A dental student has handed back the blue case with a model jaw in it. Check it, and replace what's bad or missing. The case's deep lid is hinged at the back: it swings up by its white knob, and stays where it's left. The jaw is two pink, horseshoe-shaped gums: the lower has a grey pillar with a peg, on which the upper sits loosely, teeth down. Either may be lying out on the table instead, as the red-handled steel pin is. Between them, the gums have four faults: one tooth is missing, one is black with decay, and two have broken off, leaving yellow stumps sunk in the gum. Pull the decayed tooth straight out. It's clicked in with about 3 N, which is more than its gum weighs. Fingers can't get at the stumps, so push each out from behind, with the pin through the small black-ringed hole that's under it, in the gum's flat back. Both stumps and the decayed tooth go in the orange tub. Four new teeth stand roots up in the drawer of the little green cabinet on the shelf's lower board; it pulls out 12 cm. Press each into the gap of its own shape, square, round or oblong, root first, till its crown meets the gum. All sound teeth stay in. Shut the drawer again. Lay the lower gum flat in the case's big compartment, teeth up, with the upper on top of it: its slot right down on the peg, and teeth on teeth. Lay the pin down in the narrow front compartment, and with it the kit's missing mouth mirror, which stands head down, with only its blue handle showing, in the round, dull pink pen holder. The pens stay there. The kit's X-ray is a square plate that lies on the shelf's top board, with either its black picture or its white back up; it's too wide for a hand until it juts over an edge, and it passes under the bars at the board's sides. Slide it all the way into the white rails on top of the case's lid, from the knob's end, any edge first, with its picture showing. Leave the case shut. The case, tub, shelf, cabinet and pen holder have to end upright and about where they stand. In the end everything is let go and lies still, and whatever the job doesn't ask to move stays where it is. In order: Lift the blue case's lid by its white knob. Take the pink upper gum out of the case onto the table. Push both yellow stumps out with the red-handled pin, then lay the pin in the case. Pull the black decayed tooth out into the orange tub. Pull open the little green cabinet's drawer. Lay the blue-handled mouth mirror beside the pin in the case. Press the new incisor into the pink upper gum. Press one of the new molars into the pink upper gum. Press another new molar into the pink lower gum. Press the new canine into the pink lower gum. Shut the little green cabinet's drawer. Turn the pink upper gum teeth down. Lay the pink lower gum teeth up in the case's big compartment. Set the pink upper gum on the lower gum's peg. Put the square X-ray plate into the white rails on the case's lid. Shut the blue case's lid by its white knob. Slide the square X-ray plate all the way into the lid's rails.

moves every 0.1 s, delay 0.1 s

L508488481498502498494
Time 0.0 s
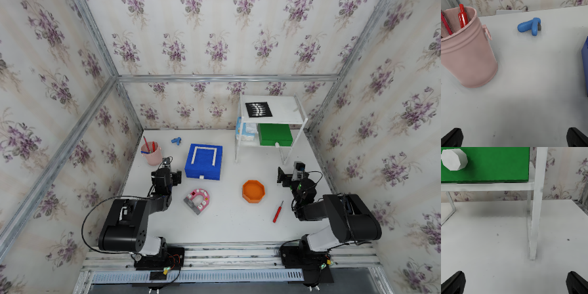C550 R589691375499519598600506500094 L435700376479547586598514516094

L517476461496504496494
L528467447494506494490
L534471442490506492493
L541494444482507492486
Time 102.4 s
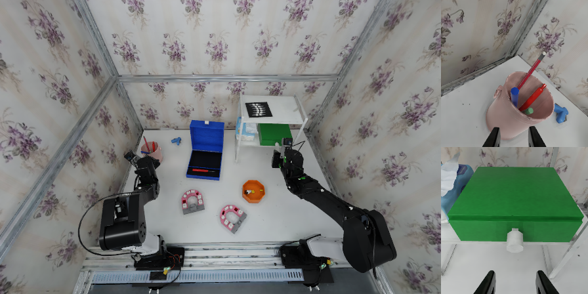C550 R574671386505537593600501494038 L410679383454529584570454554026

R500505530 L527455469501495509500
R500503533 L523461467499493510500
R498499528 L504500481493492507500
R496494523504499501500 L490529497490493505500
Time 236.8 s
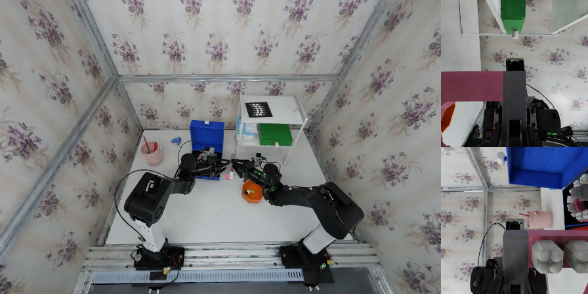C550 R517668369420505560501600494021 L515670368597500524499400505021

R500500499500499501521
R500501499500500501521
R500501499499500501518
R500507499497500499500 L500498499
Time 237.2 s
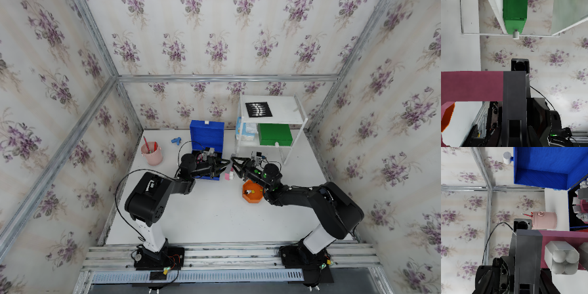C550 R517666369420502560500600497040 L515670368597500525499400507021

R501508500497500499500 L500498499
R501508500497500499500 L500498499
R516508487497500498500 L500498499
R532508475497500498500 L500498499
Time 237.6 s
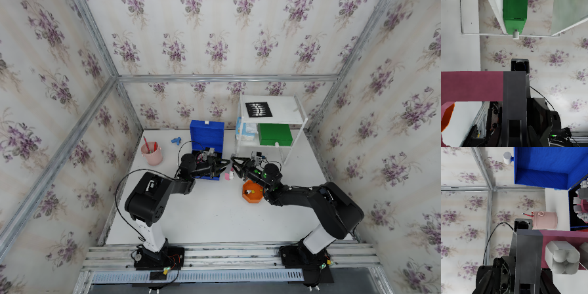C550 R519666367420502560499600496040 L515670368597500524499400506021

R540500478497507498500 L499498499
R538493491496514498500
R529487510493523497500 L490497497502499501490
R528491524489533495500 L481496493502498502490
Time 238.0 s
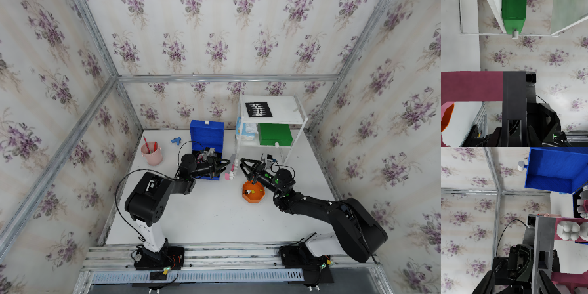C550 R530655364429497570496600500040 L515671368597501525499400506021

R528492534486539494500 L470487489504489509490
R529488538486543494500 L461474488507481516490
R534489539486545494500 L462472493510478525490
R537491538485546493500 L464484502509476531490
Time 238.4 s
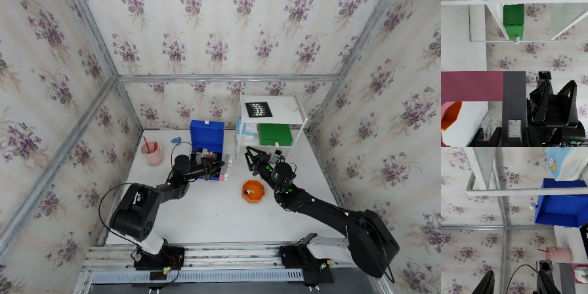C550 R534644373454500589494600497040 L506661364592506538508400496021

R538494536485546493500 L468511515502477539490
R537498535484546492500 L470528523498477543490
R534505530484542491500 L475533526497482547490
R531507526485537491500 L477531526499486549490
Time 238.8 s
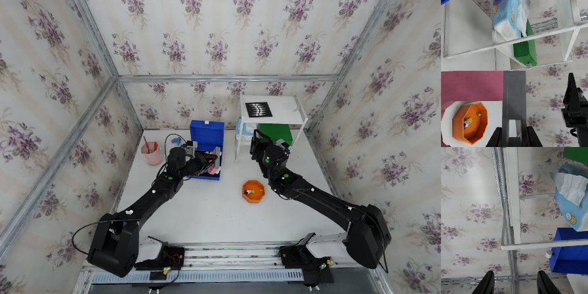C550 R541631384493506600490599493040 L498661370574533559544410496021

R525516527487527491500 L482532532499491551490
R518521530489518491500 L483536536499494552490
R512526522490510492500 L485540540498498553490
R509525514491507493500 L486540542497501553490
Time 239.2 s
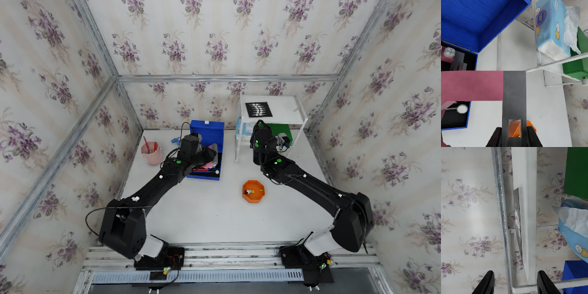C550 R546630393514512598491599489040 L497670382547562563580440500021

R505520505493504494500 L489537543497503550490
R503516503494503495500 L490534541496504547490
R502517504494502495500 L490532533496505539490
R502517504495502495500 L489530526495504534490
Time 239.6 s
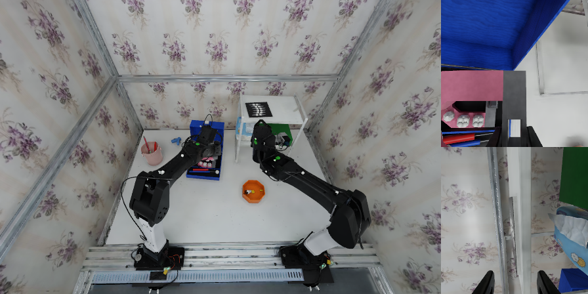C550 R547631393515514598492599487040 L498681398519578560598479495021

R501515503495502496500 L487530512496503524490
R502511502497502497500 L488529504497501516490
R502506501498501498500 L489519497498500510490
L491511498499499507490
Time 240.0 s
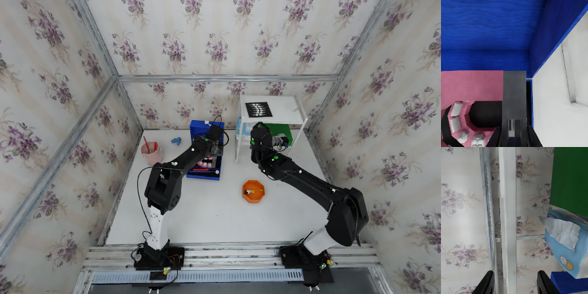C550 R547635394518517597495598483041 L496690402507582557600496492021

L494507499499499505490
L495505499499499504490
L495506499499499504490
L495506498498499503490
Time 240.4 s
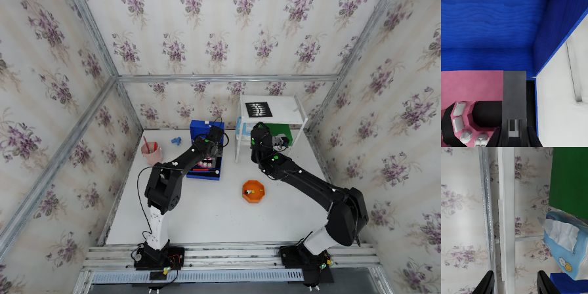C550 R547635394518517597495598483041 L496690402507581558600498492021

L496506498498499503490
L497505498
L497503498
L498501498
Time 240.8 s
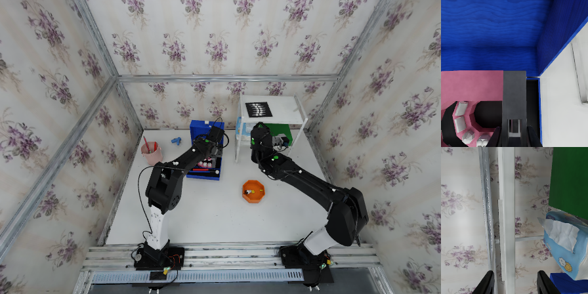C550 R547635394518517597495598483041 L495692402504582557600500493021

L499499499
hold
L500498500
L501497501
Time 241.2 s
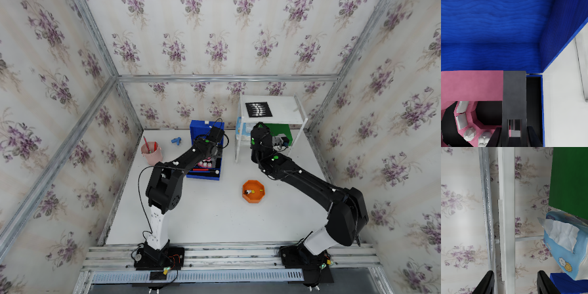C550 R547635394518517597495598483041 L495692401504583556600500493021

L501497501
L501497501
L501497501
L501497501
L501497501
R500498508 L501500501
R500497516 L502504501
R500496524 L502507501500499499490
R498498527 L503510501
R496501528 L503510501
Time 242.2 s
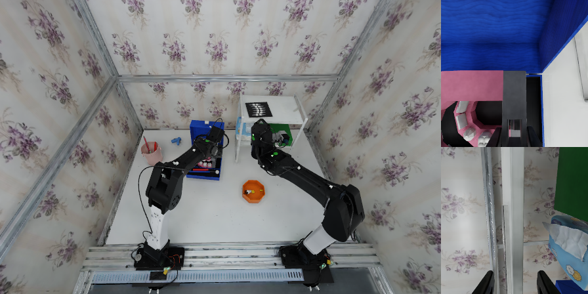C550 R549633401520516597495599484041 L495693401504583556600500493021

R495502529 L502509501
R495503530499497500500 L501508500
R496503530499497500500 L500507500
R495505525499497500500 L500507500
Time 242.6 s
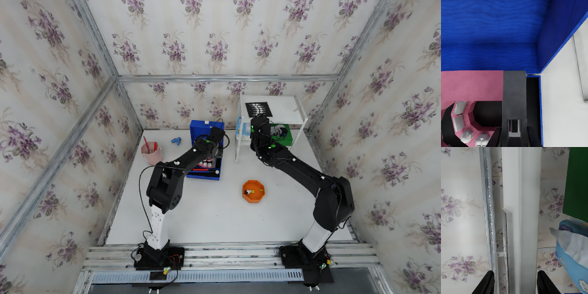C550 R549634410520516597494599484041 L496693402504583556600500493021

R495507519499497500500 L500507500
R494512511499497499500 L499507499
R494514506499497500500 L499507498
R495514503 L499506498
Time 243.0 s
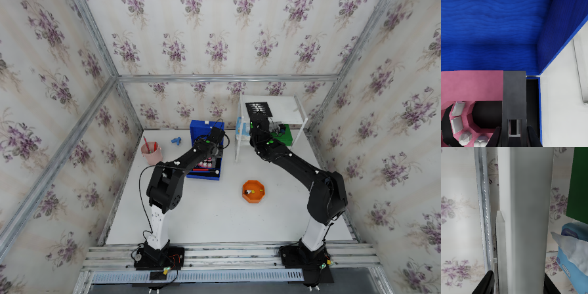C550 R549635414520516597494599484041 L496694402504583556600500494021

R496519502 L499502499
R496519502 L500500500
R497514502
R497513495498498499500
